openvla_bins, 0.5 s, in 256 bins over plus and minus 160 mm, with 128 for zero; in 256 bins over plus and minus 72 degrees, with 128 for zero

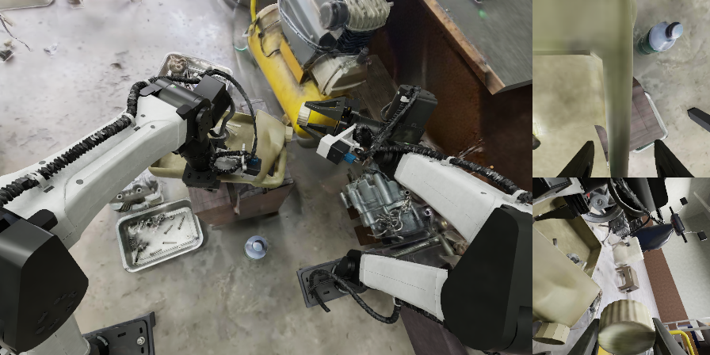R 86 -127 503, -94 -31 13, 14 -71 -69, 44. L -118 3 559, 8 44 89, -11 90 -43, 53. Camera 928, 13 -34 -93

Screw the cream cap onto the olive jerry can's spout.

127 128 128 128 128 128 0 128 128 129 128 128 128 140
